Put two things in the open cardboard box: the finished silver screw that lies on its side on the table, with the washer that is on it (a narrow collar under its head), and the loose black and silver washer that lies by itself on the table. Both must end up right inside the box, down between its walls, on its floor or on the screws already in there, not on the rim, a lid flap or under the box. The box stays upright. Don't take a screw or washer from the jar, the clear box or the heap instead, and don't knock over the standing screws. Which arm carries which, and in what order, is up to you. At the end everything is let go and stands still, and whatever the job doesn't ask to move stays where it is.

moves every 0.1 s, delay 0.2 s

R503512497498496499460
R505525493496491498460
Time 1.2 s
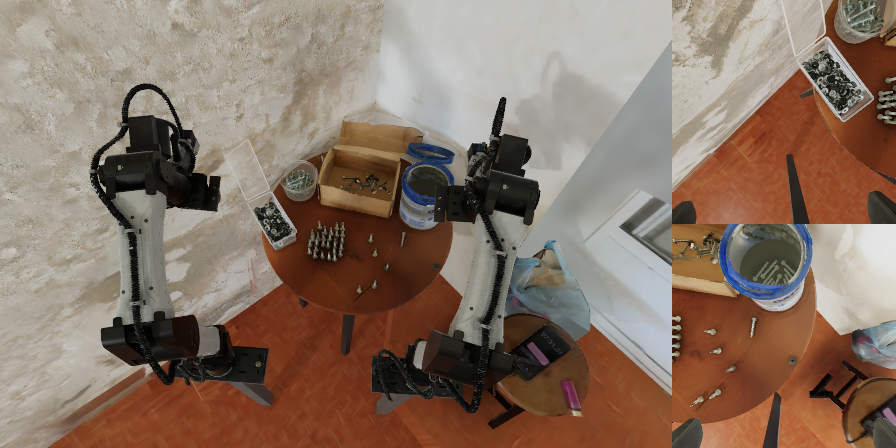C560 R566674360504589546600500492094 L428676367503590544600501492094

R507545491492481497465
R508554491492472495485
R506554495493465494492
R503552500493461493500
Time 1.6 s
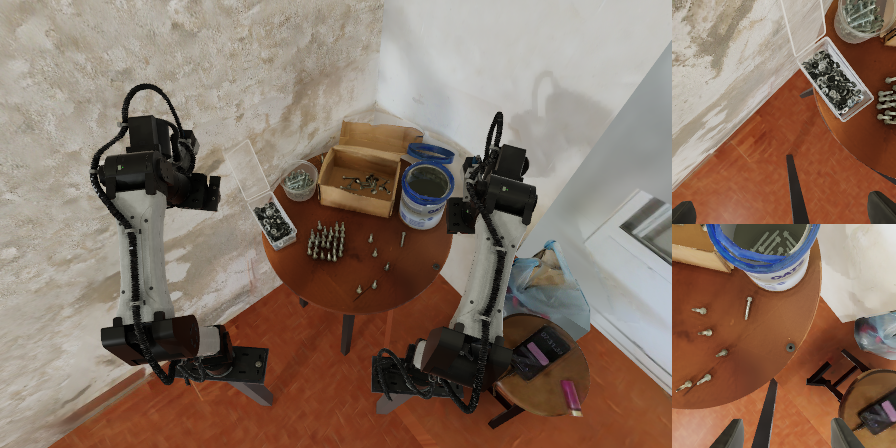C560 R567686357501593537600499500044 L428676367503590544600501492094

R502551506493460493500
R501555509491460494500
R500560510489460494500
R500562511489460493500
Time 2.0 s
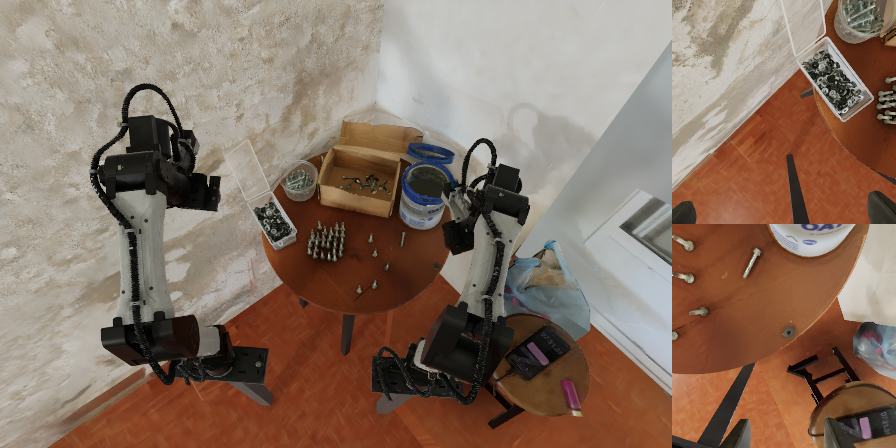C560 R569701355495596526595497530040 L428676367503590544600501492094

R500559512491463493500
R500557512492467493500
R501547510495476494500
R502540509497484496500
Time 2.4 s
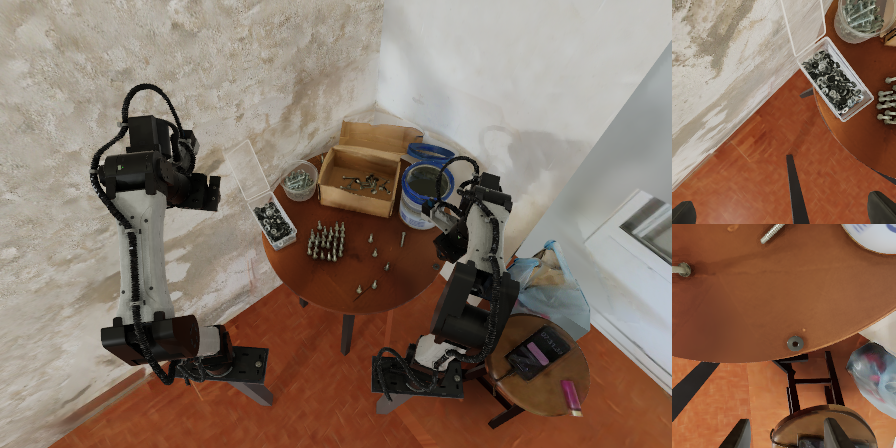C560 R569723358491599509576501564040 L428676367503590544600501492094

R503527505499490497500
R503519502499494498500
R501511499499496498500
R500508496498497499500
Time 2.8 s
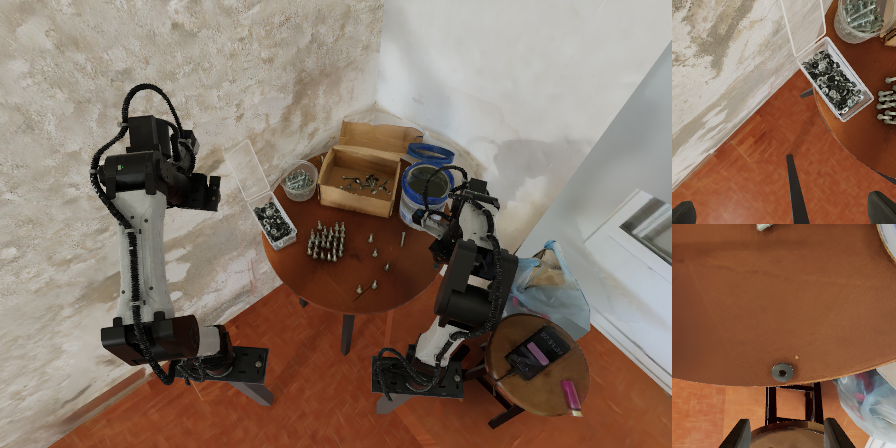C560 R569734361493600505567500575040 L428676367503590544600501492094

R499507494497497500500
R498506493496497500500
R498506492496498500500
R498506492496498500500
